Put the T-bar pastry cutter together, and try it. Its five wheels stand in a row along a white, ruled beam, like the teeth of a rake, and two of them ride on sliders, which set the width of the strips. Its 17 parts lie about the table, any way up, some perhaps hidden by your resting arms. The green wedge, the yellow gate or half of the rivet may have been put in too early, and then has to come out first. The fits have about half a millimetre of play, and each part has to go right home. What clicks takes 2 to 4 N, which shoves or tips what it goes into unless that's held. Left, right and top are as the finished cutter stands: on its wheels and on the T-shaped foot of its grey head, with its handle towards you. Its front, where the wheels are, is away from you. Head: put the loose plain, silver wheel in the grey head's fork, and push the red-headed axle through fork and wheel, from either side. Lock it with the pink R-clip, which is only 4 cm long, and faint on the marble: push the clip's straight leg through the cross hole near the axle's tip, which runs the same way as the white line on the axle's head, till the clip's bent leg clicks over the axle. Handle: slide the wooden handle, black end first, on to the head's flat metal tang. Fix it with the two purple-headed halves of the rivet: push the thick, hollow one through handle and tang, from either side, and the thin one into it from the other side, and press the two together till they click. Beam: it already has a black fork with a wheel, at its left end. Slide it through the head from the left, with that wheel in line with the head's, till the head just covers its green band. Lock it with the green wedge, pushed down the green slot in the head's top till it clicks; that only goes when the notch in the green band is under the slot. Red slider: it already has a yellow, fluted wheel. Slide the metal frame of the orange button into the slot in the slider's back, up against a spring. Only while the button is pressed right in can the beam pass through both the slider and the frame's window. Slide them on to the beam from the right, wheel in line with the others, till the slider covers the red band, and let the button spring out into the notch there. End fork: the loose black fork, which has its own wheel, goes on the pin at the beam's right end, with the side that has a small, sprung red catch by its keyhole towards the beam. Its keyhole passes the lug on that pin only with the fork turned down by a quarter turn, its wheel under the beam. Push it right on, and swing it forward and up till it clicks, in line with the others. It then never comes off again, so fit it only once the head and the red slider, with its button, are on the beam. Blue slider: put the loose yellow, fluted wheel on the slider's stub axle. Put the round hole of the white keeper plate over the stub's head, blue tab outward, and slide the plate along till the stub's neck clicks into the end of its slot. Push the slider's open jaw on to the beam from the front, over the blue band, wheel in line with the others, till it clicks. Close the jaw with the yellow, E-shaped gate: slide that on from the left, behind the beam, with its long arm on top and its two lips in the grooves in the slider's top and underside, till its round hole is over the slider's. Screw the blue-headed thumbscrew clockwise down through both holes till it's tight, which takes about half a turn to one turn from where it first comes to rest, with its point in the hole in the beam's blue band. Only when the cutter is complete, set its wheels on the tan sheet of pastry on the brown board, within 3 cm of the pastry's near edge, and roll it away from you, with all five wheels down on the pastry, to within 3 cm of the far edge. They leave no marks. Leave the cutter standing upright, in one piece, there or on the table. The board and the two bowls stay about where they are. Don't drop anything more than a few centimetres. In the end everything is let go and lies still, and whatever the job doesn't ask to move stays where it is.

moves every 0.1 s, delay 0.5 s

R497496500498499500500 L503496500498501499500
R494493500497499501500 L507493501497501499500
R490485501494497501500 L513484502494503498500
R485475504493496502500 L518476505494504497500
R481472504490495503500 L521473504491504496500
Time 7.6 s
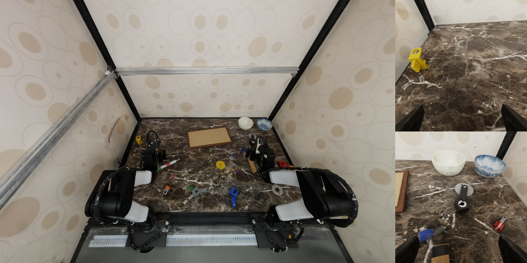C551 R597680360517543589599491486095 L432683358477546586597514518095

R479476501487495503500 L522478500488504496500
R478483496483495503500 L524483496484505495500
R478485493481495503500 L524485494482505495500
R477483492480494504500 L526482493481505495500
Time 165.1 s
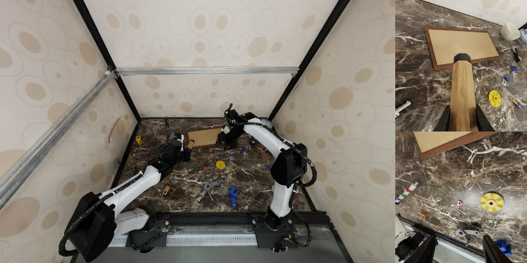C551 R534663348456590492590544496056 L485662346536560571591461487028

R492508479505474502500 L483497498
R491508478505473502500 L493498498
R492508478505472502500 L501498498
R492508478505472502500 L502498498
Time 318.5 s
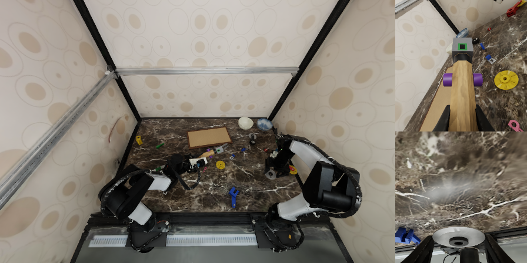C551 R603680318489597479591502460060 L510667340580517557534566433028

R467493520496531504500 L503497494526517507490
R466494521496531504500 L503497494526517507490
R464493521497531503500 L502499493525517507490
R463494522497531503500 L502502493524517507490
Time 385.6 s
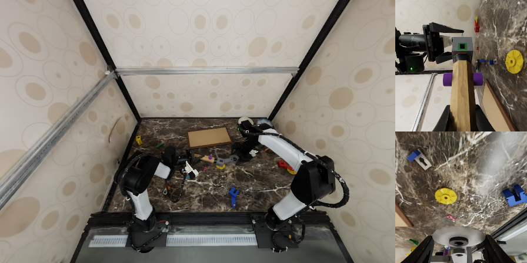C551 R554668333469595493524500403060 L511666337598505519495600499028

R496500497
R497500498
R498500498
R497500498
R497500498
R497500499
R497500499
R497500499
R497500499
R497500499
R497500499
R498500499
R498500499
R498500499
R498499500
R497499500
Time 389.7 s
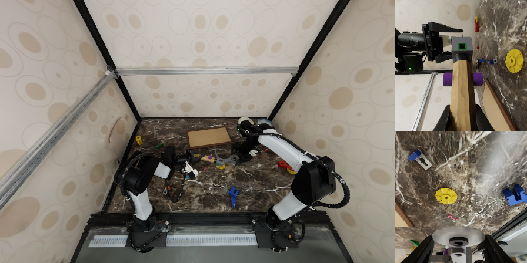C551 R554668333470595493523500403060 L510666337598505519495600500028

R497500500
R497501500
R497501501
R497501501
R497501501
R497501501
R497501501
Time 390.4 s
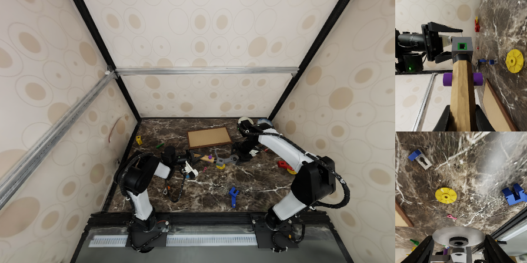C551 R554667333470595493523500403060 L510666337598505519495600500028

R497501501
R498501501
R498500501
R498500501
R498500501
R497500500
R497499500502500501500
R497499500
R497499500
R498499500
R498499499
R498499499
R498499499
R498499499
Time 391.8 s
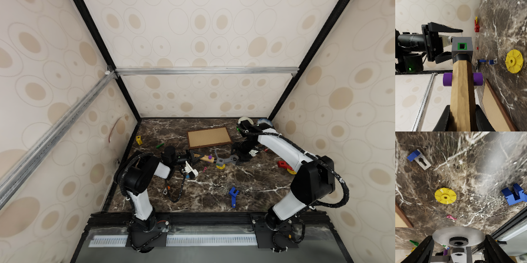C551 R554668333471595493523499403060 L510666337598505519495600500028

R498499499
R498499499
R498498500
R498498500
R498498500
R498498500
R498499500
R497499500
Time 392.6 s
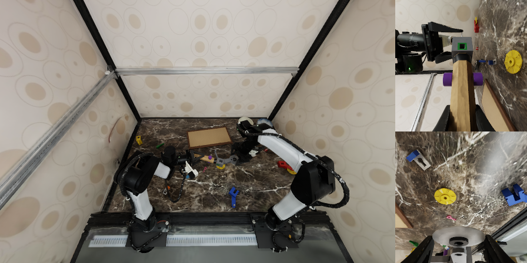C551 R554668333471595493523500403060 L510666337598505519495600499028

R497499500
R497499500
R497499500
R497499500
R497499500
R497499500
R497499500
R497499500
R497499500
R497499500
R497499500
R497499500
R497499500
R497499500
R497499500
R497499500
R497499500
R497499500
R497499500
R497499500
R497499500
R497499500
R497499500
R497499500
R497499500
R497499500
R497499500
R497499500
R497499500
R497499500
R497499500
R497499500
R497499500
R497499500
R497499500
R497499500
R497499500
R497499500
R497499500
R497499500
R497499500
R497499500499500502500
R497500500499500503500
R497499500499500503500
R497499500
R497499500
R497499500
R497499500
R497500500
R497500500
R497499500
R497499500
R497500500
R497500500
R497500500
R497499500
R497500500
R497500500
R497500500
R497499500
R497500500
R497499500
R497500500
R497500500
R497499500
R497500500
R497499500
R497499500
R497499500
R497500500
R497499500
R497500500
R497500500
R497499500
R497499500
R497500500
R497499500
R497500500
R497500500
R497500500
R497499500
R497499500
R497500500
R497500500
R497500500
R497500500
R497500500
R497500500
R497500500
R497499500
R497500500
R499499500500500501500
R501498500501500500500
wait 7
R502500501
R504500501500500501500
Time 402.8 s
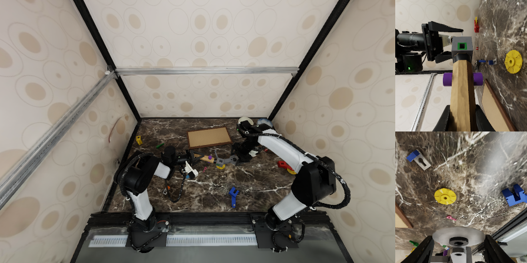C551 R554668332471595493523500403060 L510666337598505519495600499028

R505500501499500502500
R507501501
R507501501
R506502501
R506502501
R506502501
R506502501
R506502501
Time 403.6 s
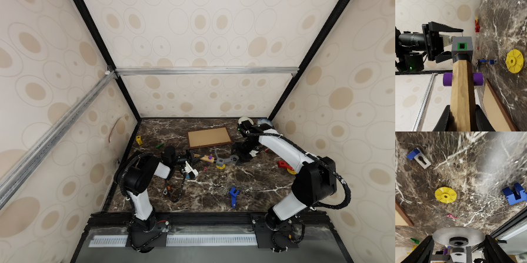C551 R554668333468594493523500403060 L510665337598505519495600500028

R506502501
R506502500
R506502500
R506503500
R506503500
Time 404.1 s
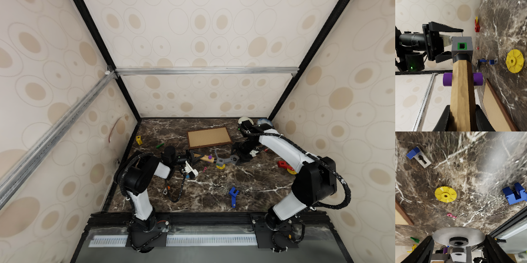C551 R554668333467594493523501403060 L510665337598505519495600500028

R506503500
R506502501
R506502501500500498500
R506502501500498498500
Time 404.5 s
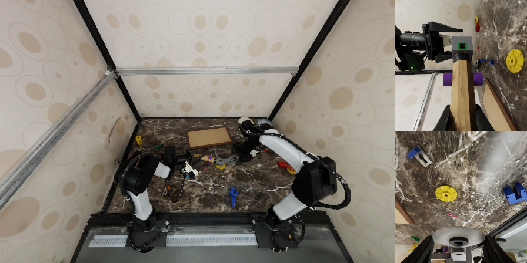C551 R554668333466594493523501403060 L510666337598505519495600500028

R506502501499499500500
R506502501499500502500
R506502501499504500500
R508503500499506497500 L499501501
R511503501500507492500 L498501502
R513502501501508489500 L498501502
R514502502502505486500 L498500501
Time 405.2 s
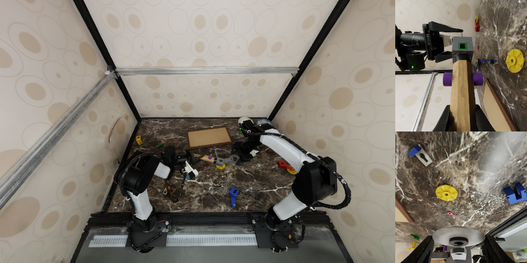C551 R553667333463593492525502403060 L511665337598505519495600500028

R515501502504502484500 L498500501
R515501502504499485500 L498500501
R516500503504497486500 L498500501
R518500504503496489500 L498499501
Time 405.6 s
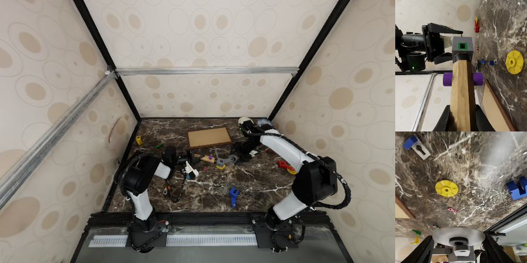C551 R552667333460591492522501402060 L511666337598505519495600499028

R518501503502495491500 L498500501
R518501503501497494500 L498500501
R517502502499499496500 L498500501
R517502502499503495500 L498500501
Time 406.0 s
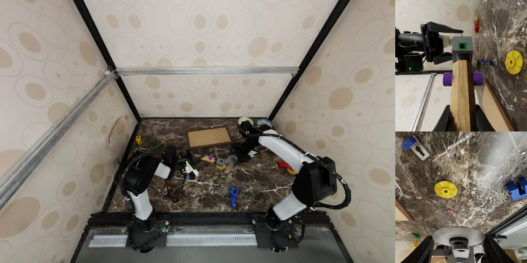C551 R551667333464593493523502403060 L511666337598505519495600499028

R517503502498506494500 L498501501
R517504501499506491500 L497502501
R517504501499506489500 L498502500
R517504501500505489500 L498502500
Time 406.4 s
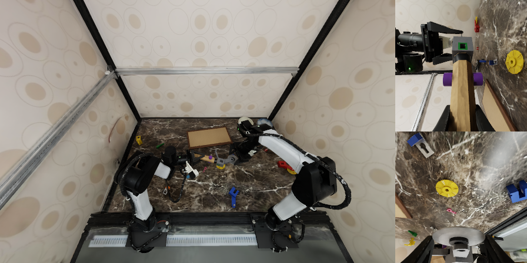C551 R551667333462592493528504404060 L511665337598505519495600500028

R517504501500504489500 L498502500
R518504502500504489500 L498502500
R518504502500504489500 L498502500
R518504502500504490500 L498502500
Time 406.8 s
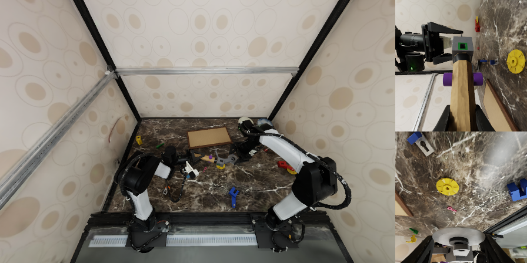C551 R551667333461592493527504404060 L511665337598505519495600500028

R518504502500503490500 L498502500
R518504502501503490500 L498502500
R517504501501503490500 L499502499
R517504501500503490500 L500502499
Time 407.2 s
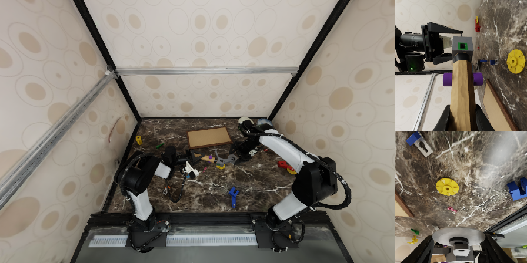C551 R551667333461592493525503403060 L511665337598505519495600500028

R517504501500503490500 L500502499
R517504501500503490500 L499502499
R517504501501503490500 L499502499
R517504501501503490500 L500502499
R516504501500503490500 L500502499
R516504501500503490500 L500502499
R516503501501502490500 L499502499
R516503501501502490500 L500502499
R513503500500502492500 L500502499
R510502500500502494500 L500502499
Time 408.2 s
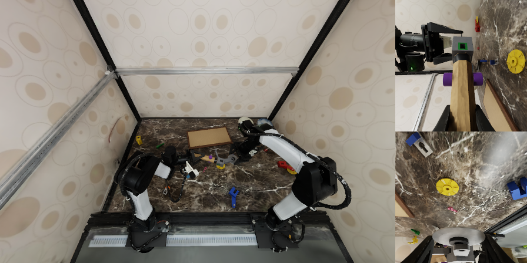C551 R551667333461592493525503403060 L511665337598505519495600500028

R508502500500502495500 L500502499
R506502499500501497500 L500502499
R503501499499501498500 L499502499
R502501499499501499500 L499502499
R502501499 L500502499
R503501499 L500502499
R503501499 L500502499
R503501499 L500502499
R503501499
R503501499
R503501499
R502501499
R502501499
R502501499
R502501500
R502501500
R502501500
R504500500501499499500
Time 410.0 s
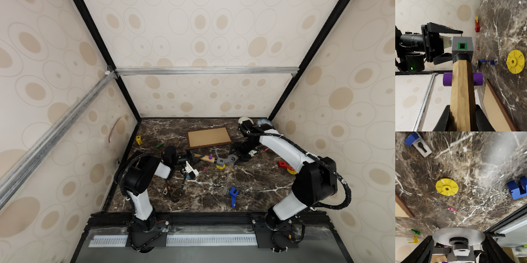C551 R551667333461592493524502403060 L511665337598505519495600500028

R505500501501498499500
R505500502501499500500
R506500502501500501500
R507501503502502500500
R508501503503505497500
R509501504504505493500
R510500504505506490500
R511500504506503487500
R513500504507501485500
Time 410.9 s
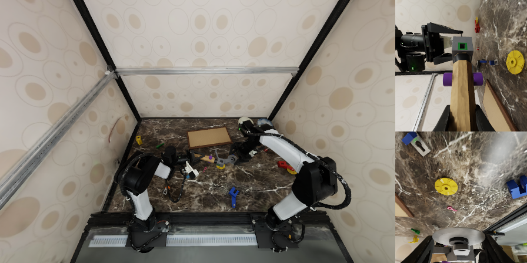C551 R551667332459591491524502403060 L511666337598505518495600500028

R513500504507497486500
R512499504506495488500
R511498504505494492500 L500498501
R510496504504493495500 L500497501
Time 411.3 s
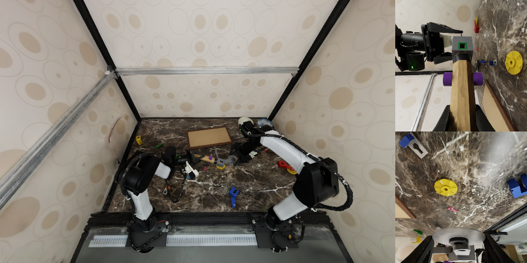C551 R551667332461592494520502402060 L511666337598505518495600499028

R510496505502494498500 L500497501
R509496505501496500500 L500497501
R509497505501500500500 L500498501
R508499505501503499500
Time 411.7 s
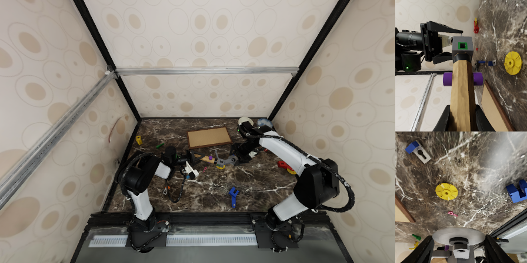C551 R552668332466594496523504403060 L511666337598505518495600499028

R508500505501503496500
R508501504502503494500
R508501504502503494500
R508501504502502494500
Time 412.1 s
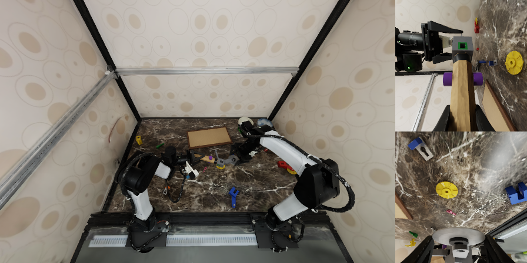C551 R552667332463593495526505404060 L511666337598505518495600500028

R508501505503501494500
R509501505503501494500
R509501505503501494500
R509501505503501494500
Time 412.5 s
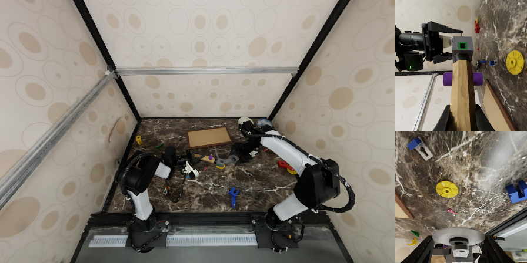C551 R552667332463593495525504403060 L511666337598505518495600500028

R509501505503501494500
R509501505503501494500
R508500504503500495500
R505499503502500496500
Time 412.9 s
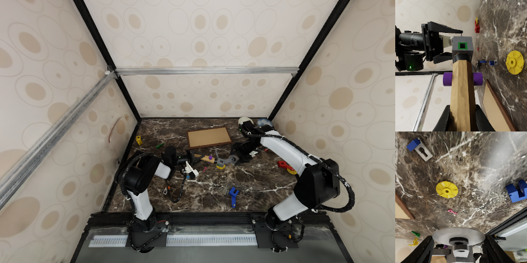C551 R552667332463593495524504403060 L511666337598505518495600500028

R503499502
R502498502
R502498502
R501498502 L500498500
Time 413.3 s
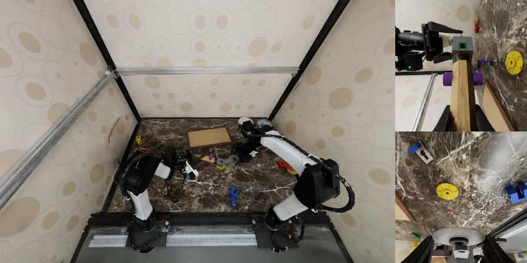C551 R553667333466594496524504403060 L511666337598505518495600499028

R501498502 L500497500
R500497501 L500496500
R501498502 L500495500
R501498502 L500495500
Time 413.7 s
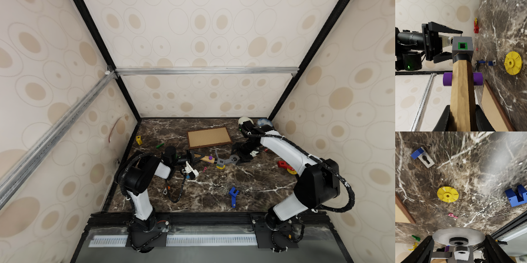C551 R554668333467594496523504403060 L511667337598506518494600498028

R500498502 L500496501
R500498501 L500496501
R500498501 L500495500
R503498502 L500495500
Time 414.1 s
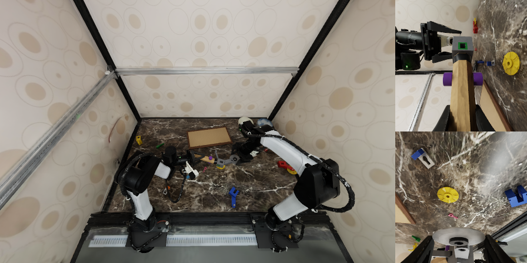C551 R554668333467594496523504403060 L511667337598506518494600497028

R506499502500500501500 L500496501
R508500502 L500495501
R510501502499499502500 L500495500
R507501500 L500496500
R504501498 L500496500
R501501497 L500496500
R501501496 L500496500
R501501496 L500496500
R501501496 L500496500
R501501496 L500496500
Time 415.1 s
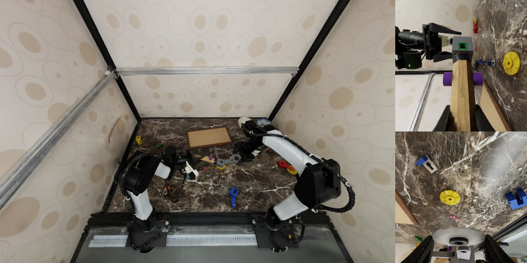C551 R557668334467594498523505403060 L511667337598506518494600497028

R501501496 L500496500
R501501496 L500496500
R501501497 L500497500
R500502497 L500498500
R500502498
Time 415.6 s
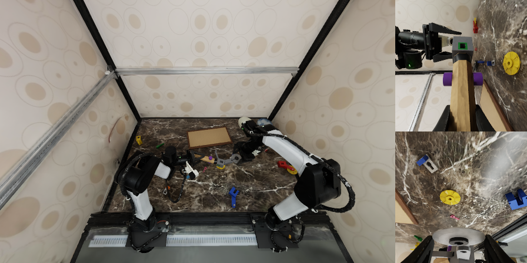C551 R557668334466594497523506403060 L511667337598506518494600498028

R500502499
R500502498
R500502499
R500502499
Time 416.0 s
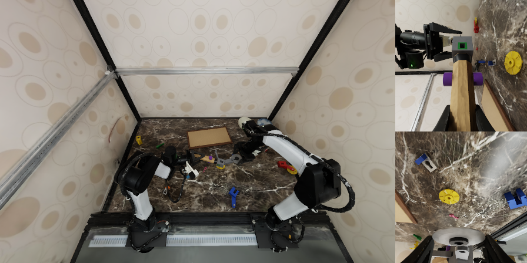C551 R557667334466594496524505403060 L511666337598505518495600499028

R501502499
R501502499
R501502499
R501502499
R508503500
R514503501
R517503501498501499500
R515504500
R511504498
R509505498
R506505498
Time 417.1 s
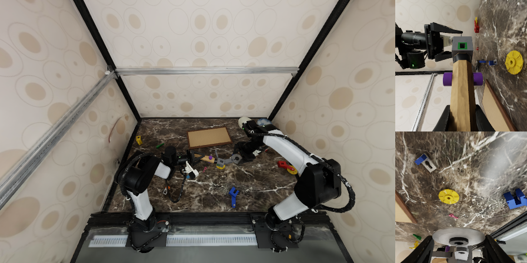C551 R559667334465594497523505403060 L511666337598505518495600500028

R500504497
R495504496
R492504496
R492503496
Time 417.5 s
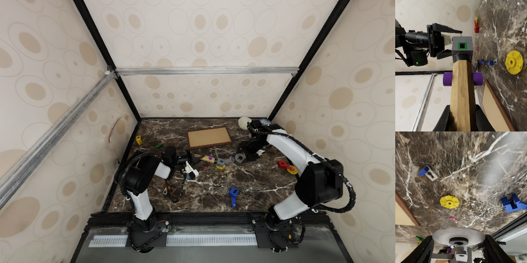C551 R563667335466594497522505403060 L511666337598505518495600500028

R493503497
R495503497
R496503498
R496503498
R496503498
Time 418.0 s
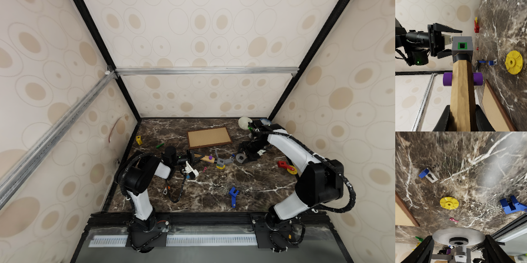C551 R563668335466594496523504403060 L511666337598505518495600500028

R496503498
R496503498
R497503499
R499503500
R500502501
R500502501
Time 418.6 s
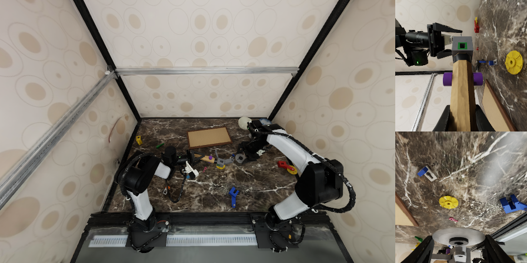C551 R562668335466594496523504403060 L511666337598505518495600500028

R500502501
R500502501
R500502501
R500502501
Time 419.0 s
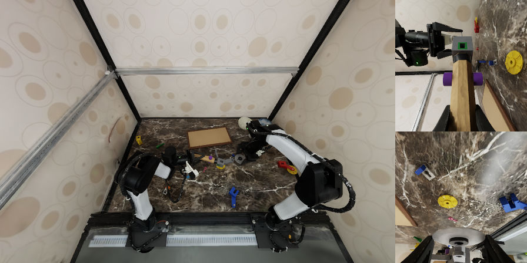C551 R562668334466594495523503403060 L511666337598505518495600500028

hold
hold
hold
R498501500
R496501499
R495501498
R494501498
R496500499
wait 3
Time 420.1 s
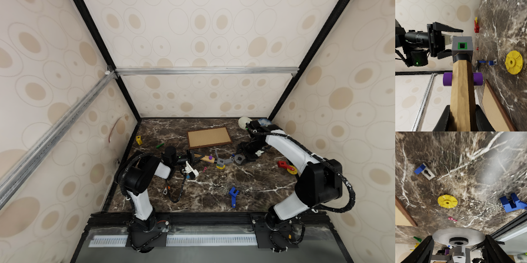C551 R561668334466594495523503403060 L511666337598505518495600500028

hold
R498499500
R495499499500500499500
R495499500
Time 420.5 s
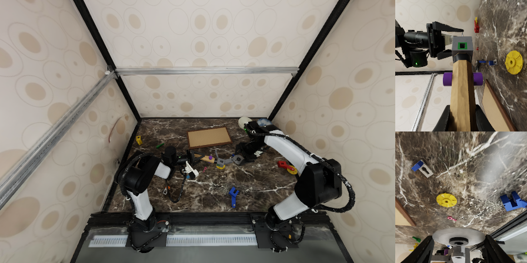C551 R559669333466594495523503403060 L511666337598505518495600500028

R498499500
R500499502
R501499502
R501499502
R501499502
R501499502
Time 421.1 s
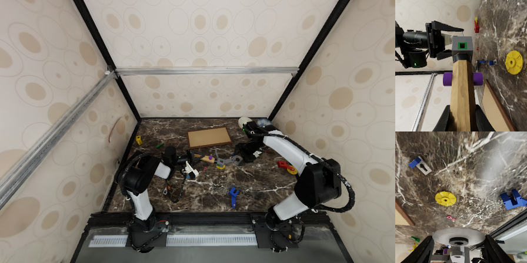C551 R558669333466594494523502403060 L511666337598505518495600499028

R501499502
R501499502
R501499502
R501499502
R500499502
R500499502
R500499502
R497498501
R494498500
R494499500
R492499499499500501500
R491499499
R492499499
R494499499
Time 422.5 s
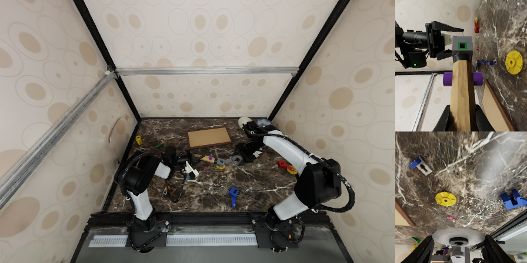C551 R558668333467594495523502403060 L511666337598505518495600499028

R497499500
R497499500
R497499500
R497499500
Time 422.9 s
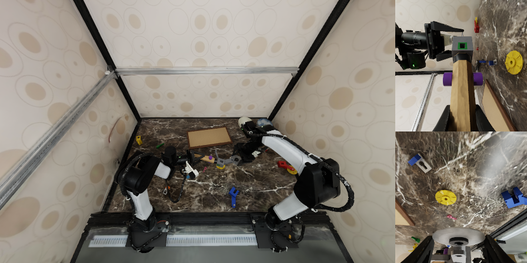C551 R556668332467594494523502403060 L511666337598505518495600499028

R498500500
R498499500
R498500500
R498499500
R498499500
R498500500
R498500500
R498500500
R495499499
R493499498
R493499499
R496499500
R498499501
R498499501
R498499501
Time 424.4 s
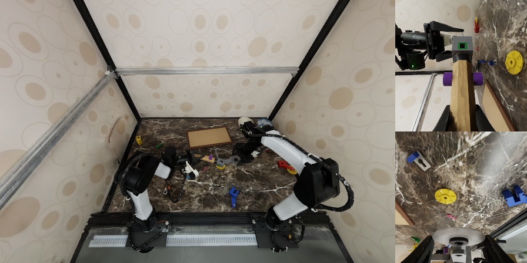C551 R555668332467594494523502403060 L511666337598505518495600499028

R498499500
R498499500
R498499500
R498499500
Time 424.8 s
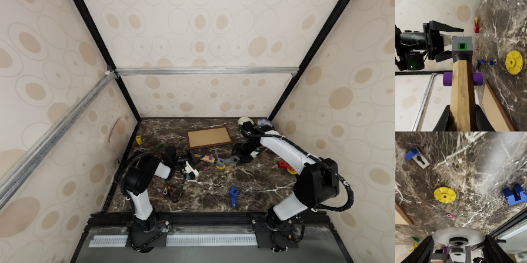C551 R554668332467594494523502403060 L511666337598505518495600500028

hold
hold
R498499500
hold
R498499501
R498499502499500500500
R498499502
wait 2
R500499498
R500499498
hold
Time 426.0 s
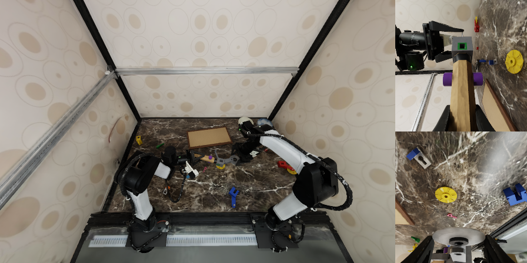C551 R554668333467594494523501403060 L510666337598505519495600500028

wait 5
R499499500
R498499501
R498499502
hold
R502502500
R503502500
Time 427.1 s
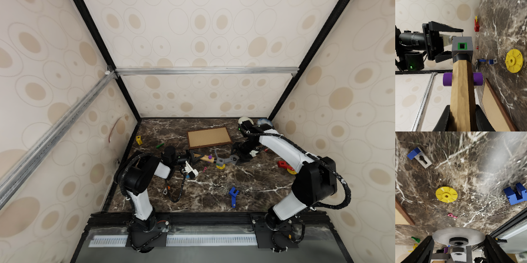C551 R554668333467594493523501403060 L510666337598505519495600499028

R503502500
R503502500
R503502500
R503502500
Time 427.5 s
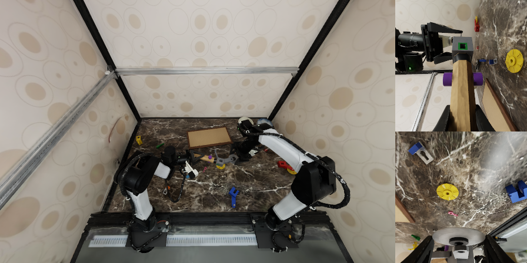C551 R552667333466594493523502403060 L510666337598505519495600500028

R503502500
R503502500
R503502500
R503501500
R503501500
R502501499
R502501499
R502501499
R502501499
R502501499
R502501499
R502501500
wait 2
R499501499501500499500
R497501498
R495501498
R493500497
R492500497
R491500498
R492500498
R491499499503500501500
R492499499
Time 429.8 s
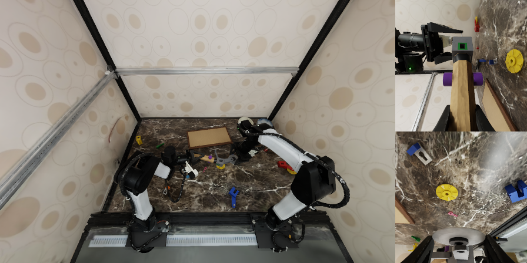C551 R552667333467594493523501403060 L510666337598505519495600500028

R492499499502500502500
R492498499502500502500
R492497500503499502500
R492497500503499503500
